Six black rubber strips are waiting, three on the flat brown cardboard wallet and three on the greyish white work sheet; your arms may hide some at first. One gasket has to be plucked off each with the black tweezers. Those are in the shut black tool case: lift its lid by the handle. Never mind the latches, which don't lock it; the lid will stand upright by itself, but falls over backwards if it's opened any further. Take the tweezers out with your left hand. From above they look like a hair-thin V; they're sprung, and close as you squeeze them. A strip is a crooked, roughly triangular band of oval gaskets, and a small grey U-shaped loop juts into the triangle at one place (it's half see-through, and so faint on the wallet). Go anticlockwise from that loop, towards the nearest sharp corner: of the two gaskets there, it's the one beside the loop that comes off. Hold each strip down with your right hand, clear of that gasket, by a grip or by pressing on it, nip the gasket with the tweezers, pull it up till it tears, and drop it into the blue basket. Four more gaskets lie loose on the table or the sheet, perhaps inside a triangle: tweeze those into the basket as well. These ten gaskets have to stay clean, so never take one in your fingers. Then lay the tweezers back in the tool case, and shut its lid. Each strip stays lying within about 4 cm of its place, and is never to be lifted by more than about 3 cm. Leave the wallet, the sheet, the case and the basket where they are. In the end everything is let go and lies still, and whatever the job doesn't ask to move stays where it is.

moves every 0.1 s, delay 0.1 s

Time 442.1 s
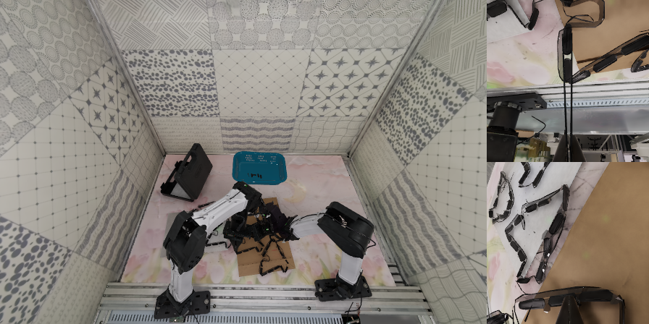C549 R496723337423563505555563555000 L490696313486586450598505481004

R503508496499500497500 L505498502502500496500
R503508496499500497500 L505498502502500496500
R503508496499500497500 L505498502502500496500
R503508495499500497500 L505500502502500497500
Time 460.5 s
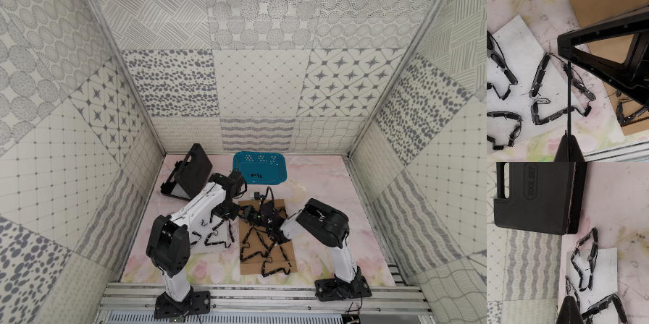C549 R484707360412521543526596507000 L480696343495600497591503459002

R498497498 L501499501
R498497498
R497496498
R498497498
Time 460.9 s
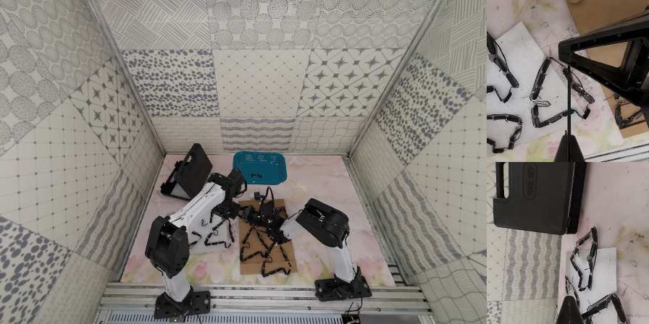C549 R484707360412521543526596507000 L480695344496600498591503459002

R498497498
R498497498
R498497498
R498497498
R498497498
R498497498
R506486495502499502500 L499495499501500499500
R514475492503499503500 L499490499503500498500
R524473488503499503500 L499487502505499497500
R529474488503499502500 L498487507508497497500
R528483494505500498500 L500493517510491494500
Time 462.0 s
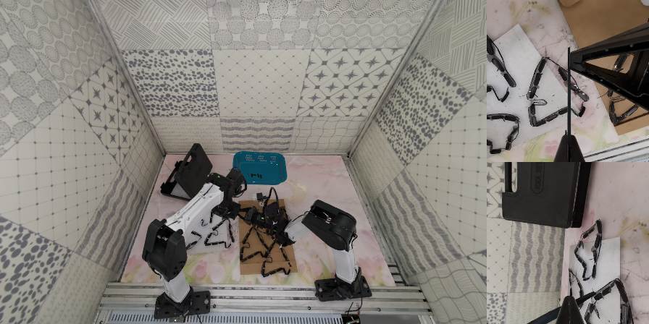C549 R489704353410521538525596508000 L483690345503600507591500459002

R526484506508503496500 L498502518507486493500
R522483513512503494500 L501511523506481489500
R523485517514503492500 L502517527505478486500
R522490516514502489500 L507522530504477482500
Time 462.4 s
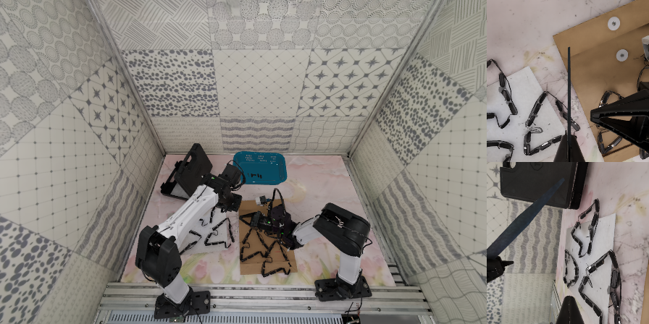C549 R493703348409525532531594515000 L486687355516596524595491471002

R522493514514501488500 L512523532504477479500
R520496512514499487500 L516522533503478476500
R520498511515498486500 L519521533502479474500
R519499509515496485500 L522520533501481471500
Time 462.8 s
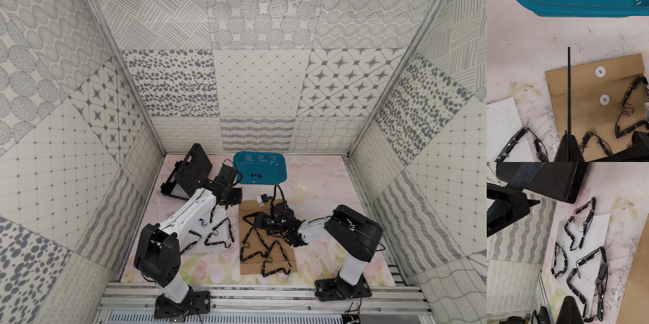C549 R496703346409533526540588527000 L491689366533586539594469488002

R519498508515495485500 L524524532499483470500
R518497507515493486500 L525526530497486468500
R517496507515492486500 L526527529496488467500
R516494507515491487500 L525525527495491466500
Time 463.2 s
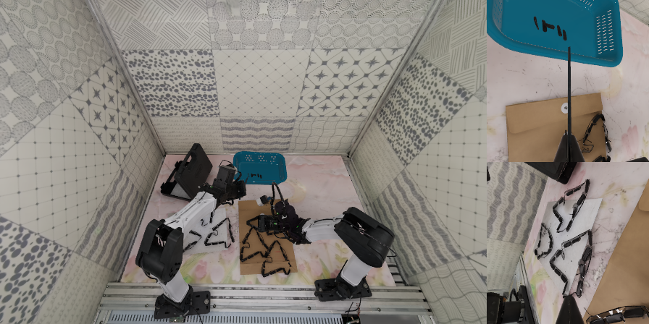C549 R500706341412544517547578541000 L500690376553568550580439498002

R516493506515490487500 L525522526496493465500
R518492504515489487500 L522520525496496464500
R520493503514488487500 L519520523496498463500
R523494501513488487500 L512519522497500463500
